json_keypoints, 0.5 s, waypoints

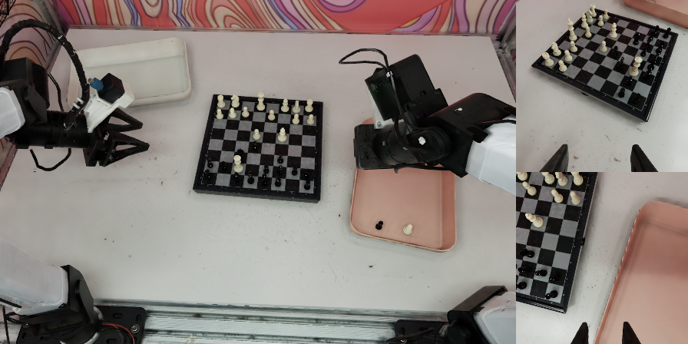R 277 -158 146, 51 14 -85, 14 -99 -8, 24. L 302 244 131, 35 -76 -54, -91 -42 1, 44. Camera -126 1 708, 53 4 -85, 5 -100 -1
{"right": {"points": [216.3, -175.1, 247.9, 274.0, -136.2, 147.7, 280.3, -179.7, 144.2]}, "left": {"points": [260.1, 335.3, 196.7, 272.5, 230.2, 131.7, 331.0, 257.1, 131.2]}}

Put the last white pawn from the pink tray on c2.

{"right": {"points": [155.6, -236.4, 241.8, 214.5, -205.4, 140.1, 215.7, -244.0, 136.4]}, "left": {"points": [260.0, 335.3, 196.8, 271.9, 229.8, 131.9, 331.4, 257.2, 131.3]}}
